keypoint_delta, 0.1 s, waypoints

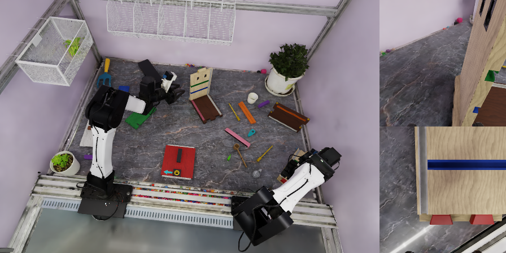R 423 797 232, 18 97 18, 74 -1 -67, 43. L -31 794 673, 83 22 52, 54 -8 -84, 41. Camera 888, 2 87 50, 100 -2 0

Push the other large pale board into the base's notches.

R495507497488502496494503490 L500500502503500493500500501
